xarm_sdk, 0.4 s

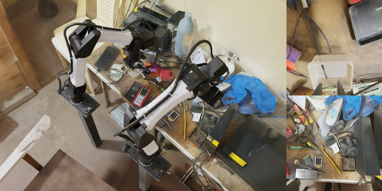R 275 -278 308, 47 0 -88, -1 -100 -1, 92. L 312 122 48, 1 0 -100, -99 17 -1, 16. Camera -286 -451 1211, 38 32 -87, 66 -75 1
right.set_servo_cartesian([275.4, -278.2, 308.0, -179.6, -28.3, -0.8])
right.set_gripper_position(850)
left.set_servo_cartesian([311.6, 121.9, 48.4, -179.6, 0.2, -99.8])
left.set_gripper_position(153)

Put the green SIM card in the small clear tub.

right.set_servo_cartesian([275.5, -278.2, 308.2, -179.6, -28.3, -0.8])
left.set_servo_cartesian([310.7, 123.8, 26.8, -179.9, 0.4, -99.8])
left.set_gripper_position(111)
